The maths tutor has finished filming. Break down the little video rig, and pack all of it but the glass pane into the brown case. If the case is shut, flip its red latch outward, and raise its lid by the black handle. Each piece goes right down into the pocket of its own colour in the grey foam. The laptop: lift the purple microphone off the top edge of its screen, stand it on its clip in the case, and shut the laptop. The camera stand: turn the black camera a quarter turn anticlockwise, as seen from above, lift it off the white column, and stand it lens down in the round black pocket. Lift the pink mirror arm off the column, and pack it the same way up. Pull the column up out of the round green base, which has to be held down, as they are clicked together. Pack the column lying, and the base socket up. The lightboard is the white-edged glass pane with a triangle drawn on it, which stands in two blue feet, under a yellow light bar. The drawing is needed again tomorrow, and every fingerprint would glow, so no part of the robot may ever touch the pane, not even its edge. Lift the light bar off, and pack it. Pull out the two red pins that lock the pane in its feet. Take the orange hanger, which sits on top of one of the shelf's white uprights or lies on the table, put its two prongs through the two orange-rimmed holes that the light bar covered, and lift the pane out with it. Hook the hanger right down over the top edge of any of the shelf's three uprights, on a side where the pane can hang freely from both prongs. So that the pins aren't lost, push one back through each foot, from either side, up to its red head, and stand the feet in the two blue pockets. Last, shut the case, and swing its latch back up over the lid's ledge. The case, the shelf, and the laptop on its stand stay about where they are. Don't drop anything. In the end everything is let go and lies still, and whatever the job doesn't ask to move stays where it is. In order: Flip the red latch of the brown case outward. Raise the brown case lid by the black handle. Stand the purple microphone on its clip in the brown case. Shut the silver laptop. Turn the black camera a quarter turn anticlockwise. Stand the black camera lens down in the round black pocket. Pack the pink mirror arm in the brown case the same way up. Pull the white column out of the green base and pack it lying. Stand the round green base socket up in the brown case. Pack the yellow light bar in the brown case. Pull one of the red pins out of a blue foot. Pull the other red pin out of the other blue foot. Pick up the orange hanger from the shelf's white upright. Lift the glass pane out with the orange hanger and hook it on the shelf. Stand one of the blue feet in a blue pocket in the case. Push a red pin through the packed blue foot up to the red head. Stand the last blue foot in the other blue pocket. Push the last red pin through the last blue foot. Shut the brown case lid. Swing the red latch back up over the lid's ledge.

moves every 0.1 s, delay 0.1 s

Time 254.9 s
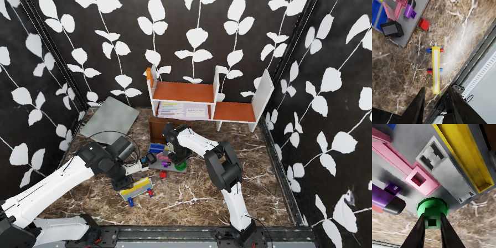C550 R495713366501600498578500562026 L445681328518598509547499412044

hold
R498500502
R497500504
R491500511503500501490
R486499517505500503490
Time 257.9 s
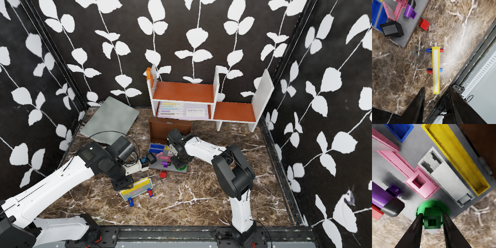C550 R495715367488598515578500562036 L445681328518598509547499412044

hold
hold
hold
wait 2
L504501502497500506500
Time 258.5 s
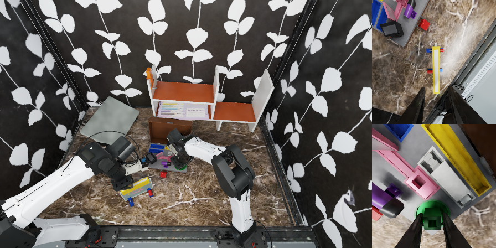C550 R495715367488598515578500562036 L445681328518598509547499412044

L509502504494500511500
L511510506493499513500
L508514506495498511500
L501512503498498507500
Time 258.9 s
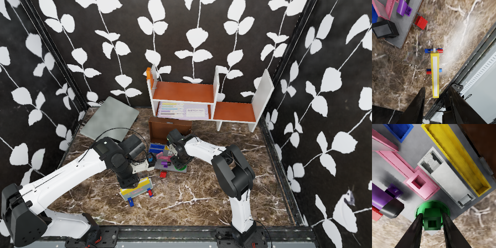C550 R495715367488598515578500562036 L449685329507600500546497411044

L499510503500498504500
L499510502
L500513502
L500514501
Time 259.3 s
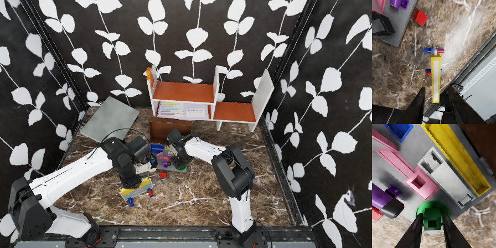C550 R495715367488598515578500562036 L449687329505600500548497412044

L501513502
L501511502
L501511502
L501511502
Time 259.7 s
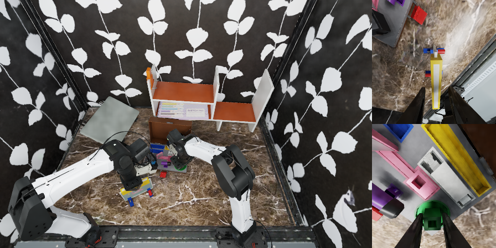C550 R495715367488598515578500562036 L449690329505600500548497412044

L500510502
L500508502
L500505501
L499504501
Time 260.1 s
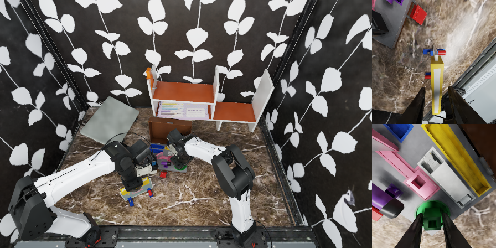C550 R495715367488598515578500562036 L449692330505600500548497412044

L499504500
L499503500
L499503500
hold
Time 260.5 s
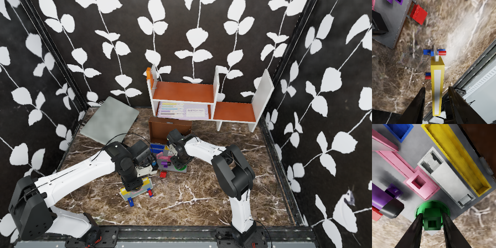C550 R495715367488598515578500562036 L449692330504600500548498412044

hold
hold
hold
hold
L500500500500500500460
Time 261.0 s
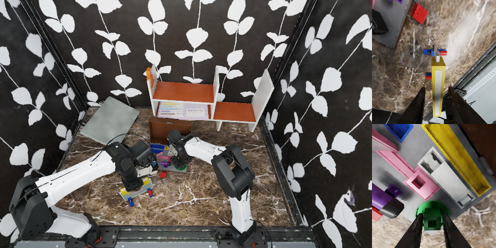C550 R495715367488598515578500562036 L449693330504600500548499412044

L500500500500500500460
L500500500500500500469
L500500500500500500485
L500500500500500500485
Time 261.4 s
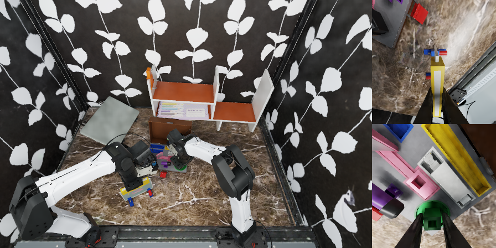C550 R495715367488598515578500562036 L449693330504600501548499412016

L500500500500500500485
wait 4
L500497500
L500494500
L500487500
L500481500
L501475500
L501473501
L499480500
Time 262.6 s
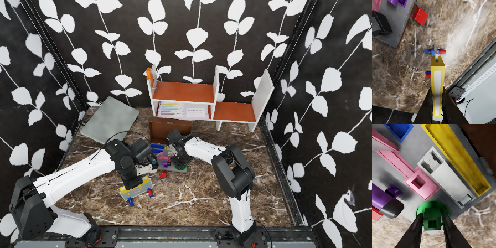C550 R495715367488598515578500562036 L449689330504600501548499412016

L498487499
L498493498
L499494500
L500493501
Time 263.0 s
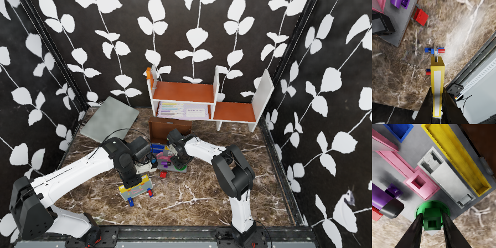C550 R495715367488598515578500562036 L449686330503600500548498412016

L500493501
L501494501
L501496501
L500498500
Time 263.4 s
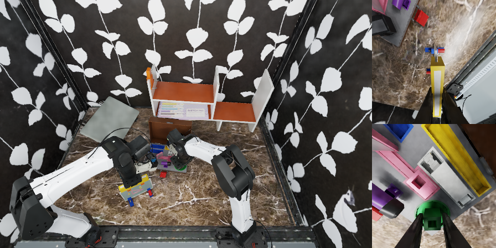C550 R495715367488598515578500562036 L449685330504600500548499412016

hold
hold
R502492498499501499500
R504484496
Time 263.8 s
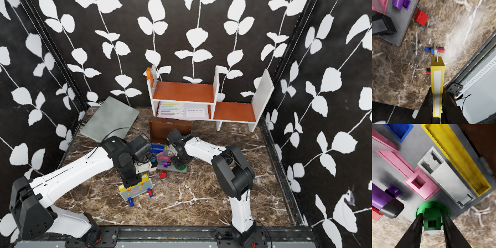C550 R495715367488598515578500562036 L449685330503600500548499412016

R502469497504503502500
R497453501510505506500
R494448504513506508500
R498449493516508510500
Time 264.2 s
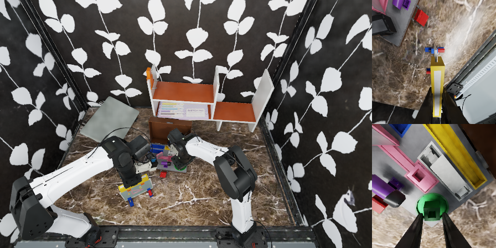C550 R496711366488598516579500561036 L449685330503600500548499412016

R501459478517508511500
R502470476514507509500
R497470477518508511500
R493471479521510514500
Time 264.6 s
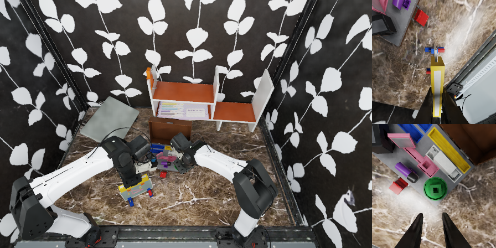C550 R498702358483594528582498557036 L449685330503600500548499412016

R494477482518509512500
R490476481520510515500
R485477482523511518500
R488481487518510515500
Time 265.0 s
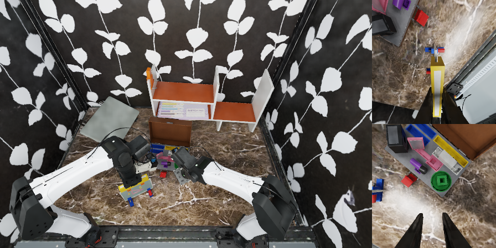C550 R498699347477588542584496554036 L449685330504600500548499412016

R482480486519510517500 L504489506503504499490
R476479488521511520500 L507478512505508498490
R480483488518509517500 L507479511505508498490
R478484488516508518500 L512492518503511500490
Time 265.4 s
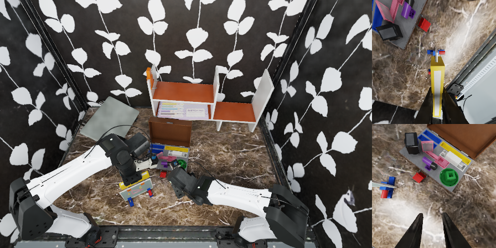C550 R494701337471579554585496552036 L451680332507600505546501411016

R475483492517509519500 L515507524501513503490
R474487487516508519500 L519512529502514504490
R471494485515506516500 L522512534503514503490
R472498488514506515500 L524509538504513501490
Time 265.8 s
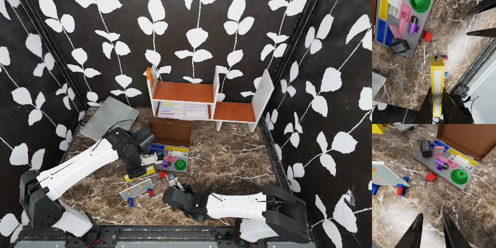C550 R487702330464569563586497551036 L456680338506600506536504407016

R471500487513505514500 L525507541505512500490
R469498491514505515500 L525510542504512500490
R465494495515506517500 L525511541504512500490
R463492498515507518500 L525512541504511501490
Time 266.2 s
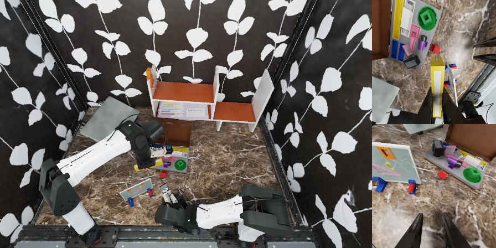C550 R480708324461561570585494552036 L463681350507599509526507404016

R462492501514507518500 L526513541504511500490
R459491503513507518500 L525515541504511500490
R456489504513506518500 L525516541504511500490
R465484503510505516500 L517513530503509501490
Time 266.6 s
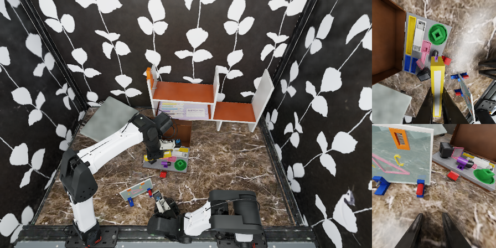C550 R471715323461551577586492550036 L472684362509599513517511402016

R477480502507504513500 L517515530503508501490
R486476503505504512500 L518517531503508500490
R489478502504503510500 L522521538503508500490
R490481501504502508500 L516520529502506501490
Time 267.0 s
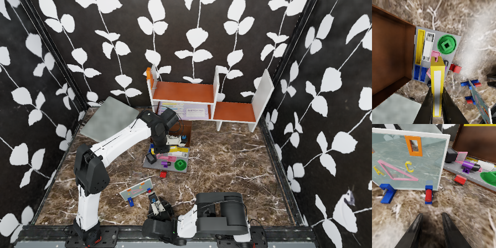C550 R467715324459545580588495548036 L478686371511598516511515402016

R491482500503502507500 L517523529502507500490
R492485500502502506500 L518524529503509500490
R494489500501501505500 L522525534505510499490
R498493500501501503500 L519526531504509499490
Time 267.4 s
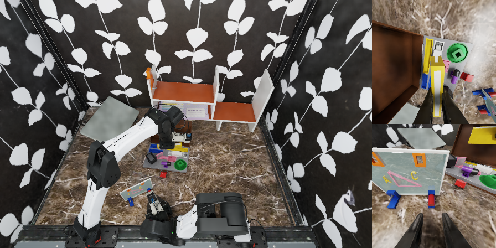C550 R464712324458541581589498546036 L484690379512597519505518402016

R500496500 L514528524503508500490
R500498500 L510526519502507500490
L508525516502506500490
L507524515501505500490
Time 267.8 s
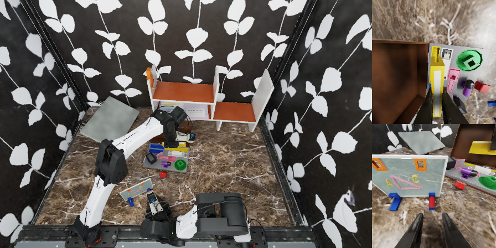C550 R464711324459539582589499546036 L488696385514597521498521402016

L507523513501505500490
L506522512501504500490
L505520511500504500490
L504520510500503500490
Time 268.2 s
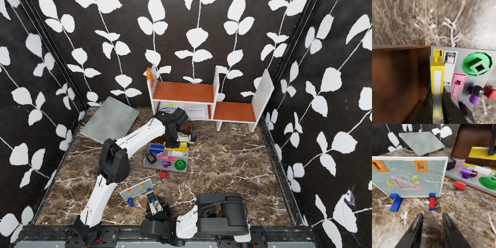C550 R464710324458539582589499546036 L489700387514597521495522403016

L504520510500503500490
L504520509500503500490
L503518508
L502516506
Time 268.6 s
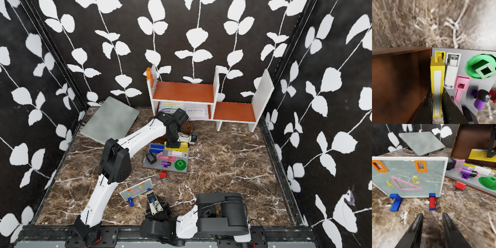C550 R464710324458539582589499546036 L490702389515596522493523403016

L501514506
L501514505
L501514505
L501514504
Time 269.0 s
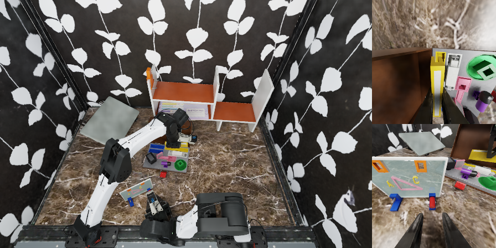C550 R464710324458539582589499546036 L490702389515596522493524403016

L500512504
L501508502
L501503500
L502500499
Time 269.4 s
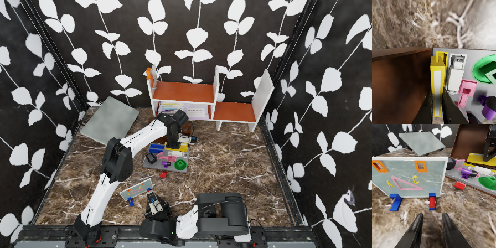C550 R464710324458539582589499546036 L490706390514597521492523403016

L502499499
hold
hold
hold
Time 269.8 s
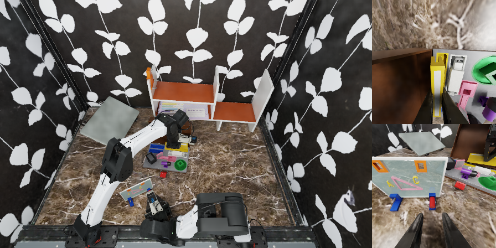C550 R464710324458539582589499546036 L491706390515597521492523403016

L501503498500501500490
L502505497
L502507497500502501490
L501509497
L500510497
L500512497
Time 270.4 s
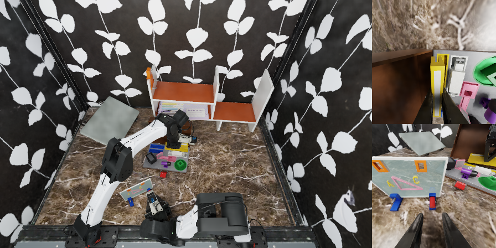C550 R464710324458539582589499546036 L491706391516596522491524403016

L499514496
L500510497
L500509497
L500506497
